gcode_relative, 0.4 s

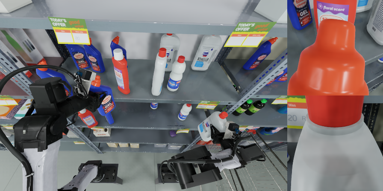R 212 -432 286, 98 5 -18, 4 -100 -2, 44. L 250 160 523, 80 -44 -40, -47 -88 2, 40. Camera -70 -11 898, 63 -2 -78, 0 -100 2

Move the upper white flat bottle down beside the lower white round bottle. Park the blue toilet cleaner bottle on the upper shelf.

T1 G91 G1 X11.6 Y-3.1 Z-23.3 A-0.4 B0.1 C1.2 S0.0
T2 G91 G1 X15.1 Y8.8 Z12.0 A0.0 B0.0 C2.3 S0.0
